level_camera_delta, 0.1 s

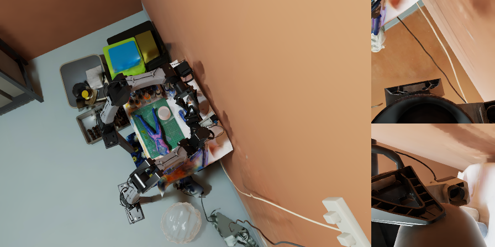R 44 1259 416, -8 20 98, 40 90 -15, 68. L 35 1264 440, 54 38 -75, 80 -53 30, 64. Camera 1450, 0 96 27, 100 0 0

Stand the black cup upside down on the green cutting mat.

R500500500500500500489 L500500500500500500495
